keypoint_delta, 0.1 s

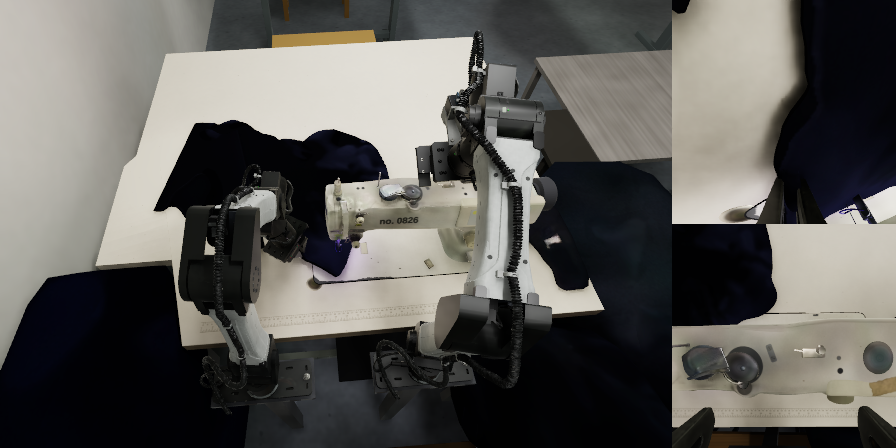R 201 533 461, -4 89 45, 100 1 8, 94. L -98 815 452, 28 96 8, 51 -22 83, 9. Camera 838, -1 84 55, 100 1 0

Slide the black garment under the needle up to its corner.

R500500500 L503504522488501508499498522
